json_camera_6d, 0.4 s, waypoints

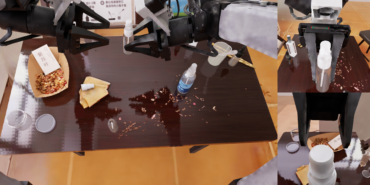R -21 -118 458, -97 14 21, -5 -91 41, 24. L -77 -132 427, 96 9 25, 4 89 -46, 48. Camera 551, 2 -42 -91
{"right": {"position": [-0.021, -0.118, 0.458], "rotation": [-0.245, -0.385, -0.890, -0.048, -0.912, 0.408], "gripper": 0.024}, "left": {"position": [-0.077, -0.132, 0.427], "rotation": [0.268, -0.447, -0.853, 0.036, 0.890, -0.455], "gripper": 0.048}}

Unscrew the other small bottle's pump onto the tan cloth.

{"right": {"position": [-0.021, -0.113, 0.453], "rotation": [-0.214, -0.418, -0.883, -0.072, -0.895, 0.441], "gripper": 0.013}, "left": {"position": [-0.072, -0.135, 0.402], "rotation": [0.233, -0.430, -0.872, 0.023, 0.899, -0.437], "gripper": 0.048}}
